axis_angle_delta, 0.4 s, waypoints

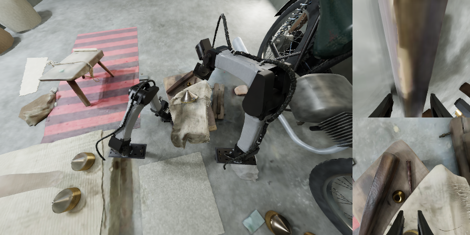R 471 -106 394, 46 7 -88, -34 -91 -25, 20. L 302 88 29, -3 -50 -87, 16 -86 49, 52. Camera -39 5 884, 40 4 -92, 5 -100 -3

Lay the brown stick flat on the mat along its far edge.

right position: 0.0 0.0 0.0; rotation: 0.89 -0.02 0.45 0.1; gripper: 2.1
left position: -0.2 -0.2 -0.3; rotation: -0.85 0.35 -0.39 1.2; gripper: 4.5
